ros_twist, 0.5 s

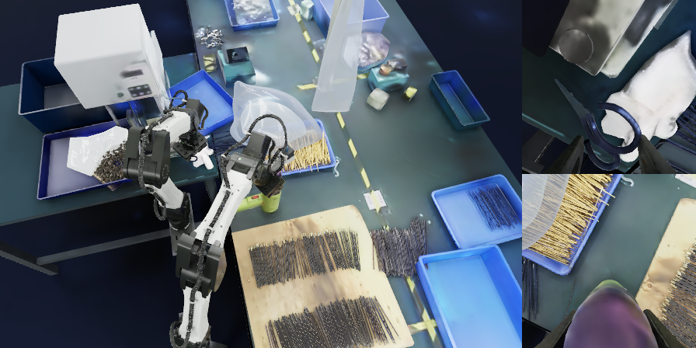R 317 197 179, 45 18 -87, 43 -90 4, 57. L 73 430 57, -11 12 -99, 82 57 -2, 49. Camera 173 -254 1087, 11 47 -88, 97 -23 0

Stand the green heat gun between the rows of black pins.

right_twist: {linear: {x: 0.001, y: 0.001, z: 0.001}, angular: {x: 0.01, y: -0.01, z: 0.01}}
right_gripper: {position: 0.017}
left_twist: {linear: {x: -0.001, y: 0.000, z: 0.001}, angular: {x: 0.00, y: 0.00, z: 0.00}}
left_gripper: {position: 0.005}
